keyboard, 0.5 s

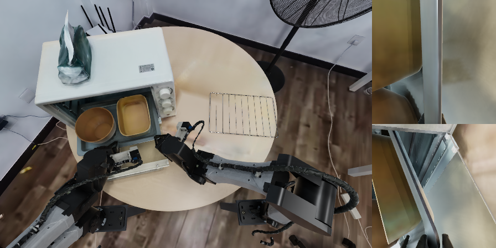R -99 626 214, -63 51 59, 44 86 -27, 15. L -258 636 193, 2 56 83, 14 82 -56, 10. Camera 722, 1 91 40, 100 -1 0

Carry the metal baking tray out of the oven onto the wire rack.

R> d13 r2 s57 x5 L> d13 r4 s56 x10
